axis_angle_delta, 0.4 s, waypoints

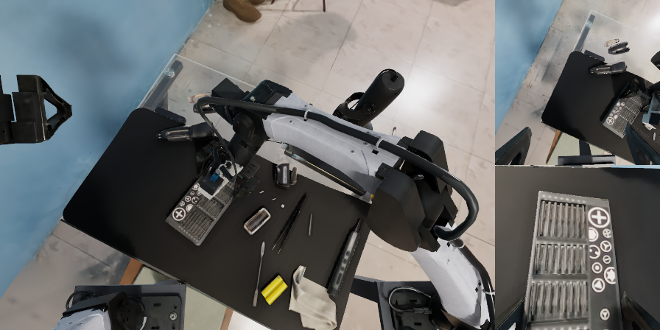R 259 141 29, -48 49 -73, 59 79 15, 91. L 279 348 317, 48 -2 -87, -2 -100 1, 92. Camera 118 85 587, 32 -2 -95, -1 -100 2

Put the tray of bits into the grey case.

right position: 0.1 0.4 -0.5; rotation: -0.87 0.50 0.00 2.4; gripper: 9.2
left position: 0.0 0.0 0.0
